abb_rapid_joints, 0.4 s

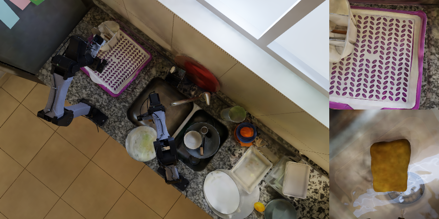R joints 51 123 82 -51 -5 -93, 221 -2 122, -11 3 -99, 59 80 -4, 25. L joints 14 76 100 -85 7 10, 272 360 458, 49 1 -87, 4 -100 1, 92. Camera 208 -82 1473, 6 4 -100, 62 -79 0
T_ROB_R: MoveAbsJ [51.2,123.3,82.1,-50.5,-5.3,-92.6], vmax, fine, tool0;
T_ROB_R: g_MoveTo 24.8;
T_ROB_L: MoveAbsJ [13.5,75.7,99.7,-84.7,6.9,10.0], vmax, fine, tool0;
T_ROB_L: g_MoveTo 92.0;

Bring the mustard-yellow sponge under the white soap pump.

T_ROB_R: MoveAbsJ [50.4,124.5,82.3,-48.8,-9.3,-93.7], vmax, fine, tool0;
T_ROB_R: g_MoveTo 26.0;
